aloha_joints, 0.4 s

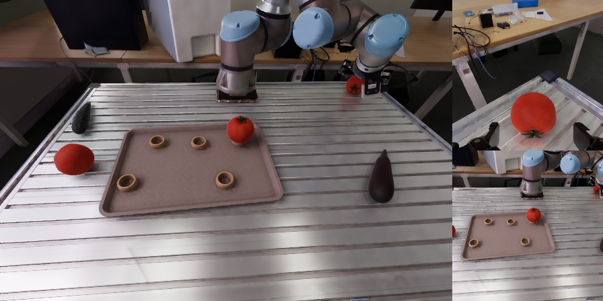R joints 125 -84 141 -130 -43 67, 54 442 52, -59 49 -64, 64 77 1, 88. Camera 690 -90 369, -69 6 -72, 6 100 3
[2.182, -1.461, 2.461, -2.260, -0.744, 1.166, 1.00]

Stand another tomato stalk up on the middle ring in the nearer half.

[2.323, -1.251, 2.485, -2.647, -0.705, 1.380, 1.00]
